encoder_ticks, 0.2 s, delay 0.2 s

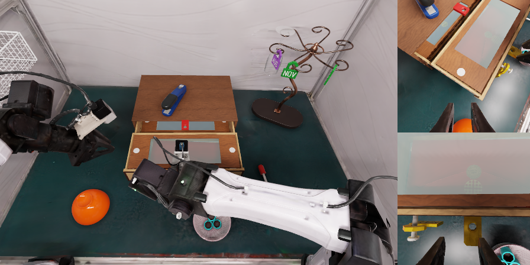R joints 68 102 83 -53 28 64, 221 30 141, 55 7 -83, 3 -100 -7, 39. L joints 2 74 70 -60 35 50, 288 219 221, 35 -56 -75, -83 -56 3, 20. Camera -20 -4 688, 61 -3 -79, 0 -100 3
2824,3212,2995,1442,2370,2771,39,2075,2891,2839,1360,2448,2612,20

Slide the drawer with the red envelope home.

2817,3225,2988,1426,2390,2762,40,2208,2745,2695,1629,2755,2481,20
